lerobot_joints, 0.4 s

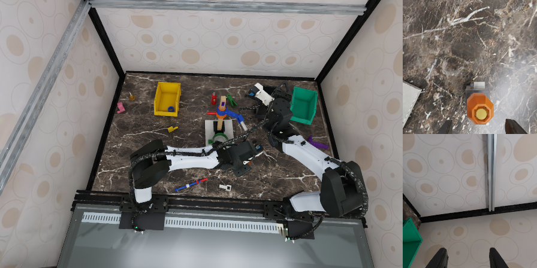R joints 26 80 48 33 43 -82, 420 -234 307, 95 -31 0, -4 -14 99, 40. L joints -70 104 71 -27 -3 -8, 170 -110 98, 23 -46 -86, -87 -49 3, 51. Camera -156 48 978, 46 3 -89, 5 -100 0
{"right_j1.pos": 26.2, "right_j2.pos": 79.9, "right_j3.pos": 47.5, "right_j4.pos": 32.6, "right_j5.pos": 43.4, "right_j6.pos": -81.9, "right_grip.pos": 43, "left_j1.pos": -70.3, "left_j2.pos": 104.2, "left_j3.pos": 71.5, "left_j4.pos": -26.7, "left_j5.pos": -3.1, "left_j6.pos": -7.6, "left_grip.pos": 54}

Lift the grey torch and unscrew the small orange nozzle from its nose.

{"right_j1.pos": 26.2, "right_j2.pos": 79.9, "right_j3.pos": 47.5, "right_j4.pos": 32.6, "right_j5.pos": 43.4, "right_j6.pos": -81.9, "right_grip.pos": 42, "left_j1.pos": -70.5, "left_j2.pos": 104.9, "left_j3.pos": 70.7, "left_j4.pos": -26.4, "left_j5.pos": -4.3, "left_j6.pos": -7.7, "left_grip.pos": 54}
